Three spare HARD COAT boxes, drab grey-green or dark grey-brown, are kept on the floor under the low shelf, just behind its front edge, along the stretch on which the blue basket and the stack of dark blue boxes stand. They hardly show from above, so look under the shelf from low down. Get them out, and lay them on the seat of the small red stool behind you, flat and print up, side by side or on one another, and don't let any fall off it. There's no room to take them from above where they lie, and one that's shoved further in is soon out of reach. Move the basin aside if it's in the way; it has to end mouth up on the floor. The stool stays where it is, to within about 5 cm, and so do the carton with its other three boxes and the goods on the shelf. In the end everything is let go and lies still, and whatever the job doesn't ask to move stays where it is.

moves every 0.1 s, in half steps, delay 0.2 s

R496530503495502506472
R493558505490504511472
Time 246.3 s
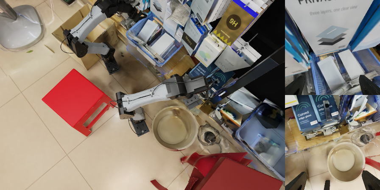C574 R561714313543588519543498410093 L501715439575557534543498410092

R490576506487508513488
R488572505487510509500
R487568503486512506500
R486566502486512506500
R486566502486512506500
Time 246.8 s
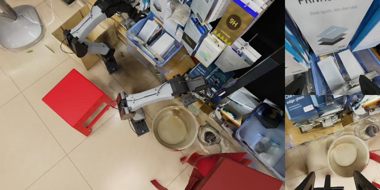C574 R559728315533594512542497410065 L501715439575557534543498410092

R486568502487512504500
R486568502487512504500
R486568502487512504500
R486570502487512504500
R486574502486512506500
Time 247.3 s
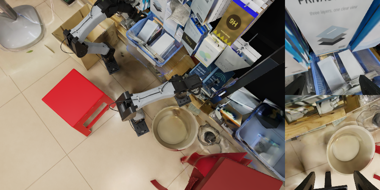C574 R555745316524597501539491408065 L501715439575557534543498410092

R486578502485512508500
R486578502483510507500
R484578501484510505500
R482578500484510505500
R480578499486512506500
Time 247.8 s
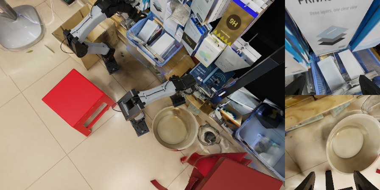C574 R550764317516598489536484408065 L501715439575557534543498410092

R480576499486512506500
R489548499490508502500
R489542499491508500500
R493540501492506498500
R488546501490506502500
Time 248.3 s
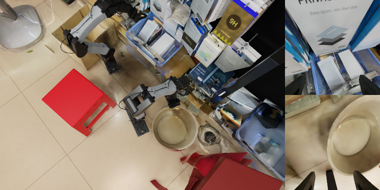C574 R545779317509598480533479408065 L501715439575557534543498410092

R492532498491506500500
R496524500494504499500
R498522499495504497500
R497522501495504497500
R496520500495502497500
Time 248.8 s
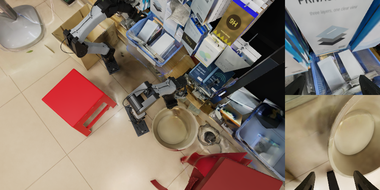C574 R542786317506597476531475408065 L501715439575557534543498410092

R497518501
R498518499496502498500
R498516499
R500514500496502498500
R502510501
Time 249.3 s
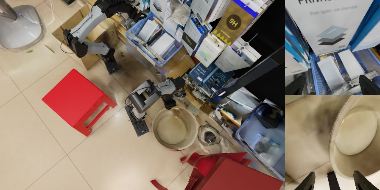C574 R541790317505596474531474409065 L501715439575557534543498410092

R504506502
R504502502
R505502503
R506502501
R504502500
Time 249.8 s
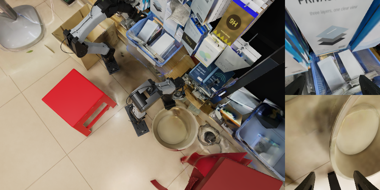C574 R540791316504596473530473409065 L501715439575557534543498410092

R504500500
R504500500
R506500501
R506500501
R505500503
R505500503
R505500503
R508514497
R512530495
R508546488
R506556483
R507558477
R508558475
R504550478
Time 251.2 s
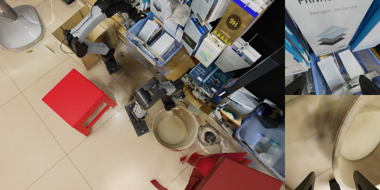C574 R542800316506596474529473408065 L501715439575557534543498410092

R504544479495498502500
R503526486496498503460
R504510488497498501460
R505500494498498499460
R507500495498498499474
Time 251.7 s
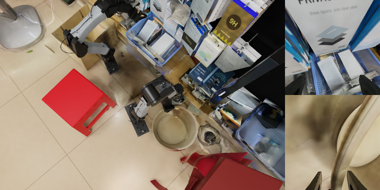C574 R542809313505596473529473408035 L501715439575557534543498410092

R506498496498498499491
hold
R503500504
R503500504
R500486491504512500496
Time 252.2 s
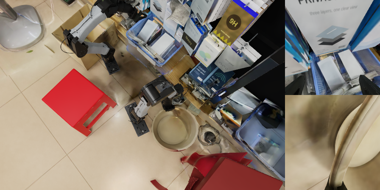C574 R542809312506595470530470409005 L501715439575557534543498410092

R496474476504524500496
R496466460505540498496
R495464453506552496496
R496472445503556495496
R500478442502556492496
R498484436499556493496
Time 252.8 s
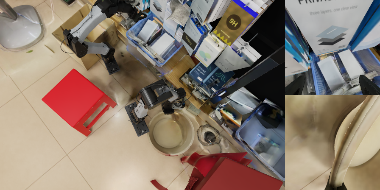C574 R540806307499596471516472405005 L501715439575557534543498410092

R496486433497554492496
R492488431496554494496
R491488428496554494496
R490488426496554494496
R487488424496552494496
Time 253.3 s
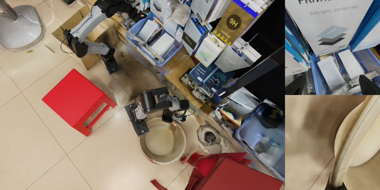C574 R538804294489596474480473406005 L501715439575557534543498410092

R483488422496552496496
R481488421496552496496
R477490421495550497496
R475492420495550497496
R483492445495532497496
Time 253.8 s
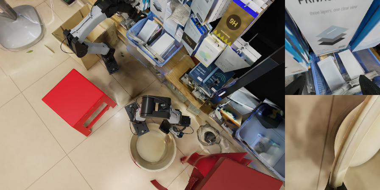C574 R533804278479596481443473423005 L501715439575557534543498410092

R487500451495528497496
R488506453495524497496
R482510451494526499496
R484510461495520502496
R485510468496516503496
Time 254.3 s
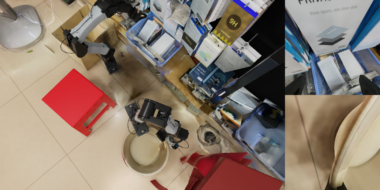C574 R529805268476596487425473440005 L501715439575557534543498410092

R488510474497514501496
R494510477498512499496
R495510479498510499496
R496510482501510498496
R497510483501510498496
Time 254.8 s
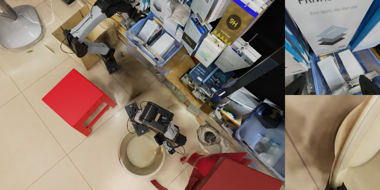C574 R526807263473596487420471448005 L501715439575557534543498410092

R499510484502510496496
R504508488502508496540
R508506493503504495540
R509502496503502495539
R510502494502502496517
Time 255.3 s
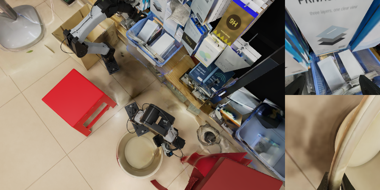C574 R524809261471595488418469453032 L501715439575557534543498410092

R509500496502502496508
R510500494
R510500494
R510500494
R510500494
R510500494
R510500494
R510498494
R511498492
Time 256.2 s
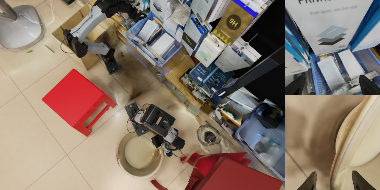C574 R524809261472595489417470453060 L501715439575557534543498410092

R511498492
R511498492
R510498494
R510498494
R507498495
R507498495
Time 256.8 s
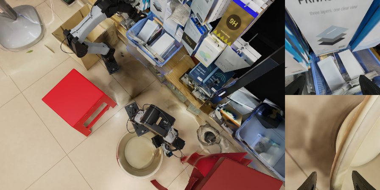C574 R524809261472595490416471453060 L501715439575557534543498410092

R507498495
R514472498
R522448500
R538428504497496492500
R555422505495492484500
R570444513499484475500
R577470521504478470500
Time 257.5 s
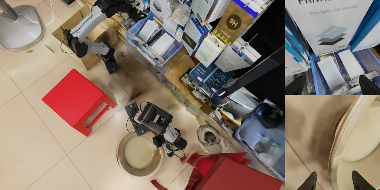C574 R526802261471595491418470452060 L501715439575557534543498410092

R578492528508470466500
R581502530512464463500
R575508533512458463532
R563514540513456469532
R548522547514454471515
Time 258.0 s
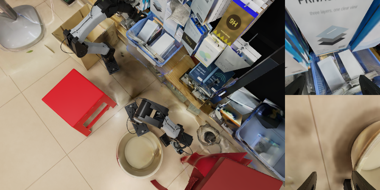C574 R539799263490599490420486442060 L501715439575557534543498410092

R541526547516454472500
R531532549517454475500
R528536552516452477500
R524536555514452476500
R521534555514452476500
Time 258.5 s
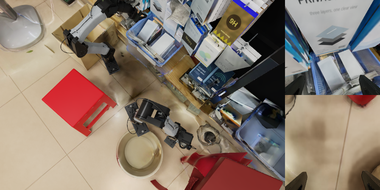C574 R554803267518598494436507424092 L501715439575557534543498410092

R517532555514450476500
R516532557513450473500
R513528558512450472500
R511526559512452472500
R509522558510452471500
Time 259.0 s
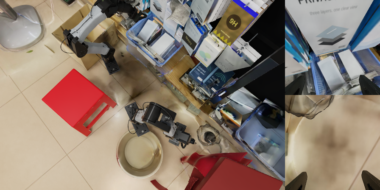C574 R563809273541591508465523409092 L501715439575557534543498410092

R507520557510454471500
R503518557510454471500
R500516558508454470500
R499514560506454470500
R498512562506454470500
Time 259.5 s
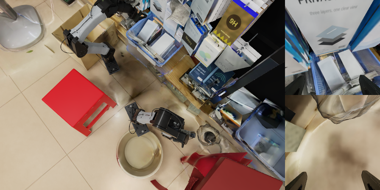C574 R570814280556580522496529404092 L501715439575557534543498410092

R495510563507456468500
R495508564505456467500
R491506567505454469500
R489504566505454469500
R494500566502456465500
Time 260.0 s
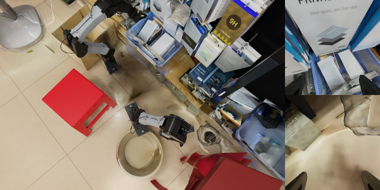C574 R573816287567565537526526407092 L501715439575557534543498410092

R498498566501456462500
R498498566501456462500
R497498564501456462500
R500498563502458465500
R500498563501460467500
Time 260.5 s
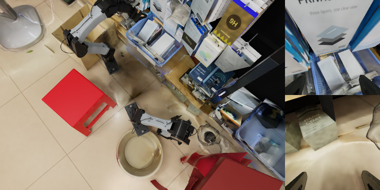C574 R574818294571550550550515415092 L501715439575557534543498410092

R496496547502470479500
R498498539504480488500
R506496532502486492500
R508498533503488495500
R508500529504490497500
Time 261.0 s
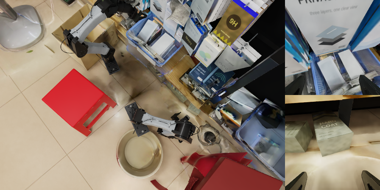C574 R577818302569537562567502425092 L501715439575557534543498410092

R508500524504494500500
R507502521505494503500
R508502520505496503500
R507502517
R501504516504498504500
